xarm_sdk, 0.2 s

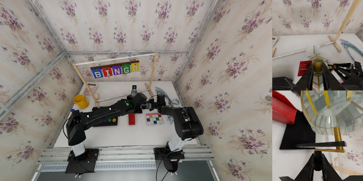R 382 -148 81, 49 72 -50, 68 4 73, 18. L 368 -55 221, 88 0 -48, -1 -100 -2, 21. Camera -56 -60 791, 64 -2 -77, -2 -100 1
right.set_servo_cartesian([382.1, -148.3, 81.0, 124.1, -27.8, 128.3])
right.set_gripper_position(163)
left.set_servo_cartesian([368.3, -54.5, 221.3, -177.4, -61.3, -3.0])
left.set_gripper_position(192)

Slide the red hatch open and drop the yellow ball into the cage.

right.set_gripper_position(116)
left.set_gripper_position(312)
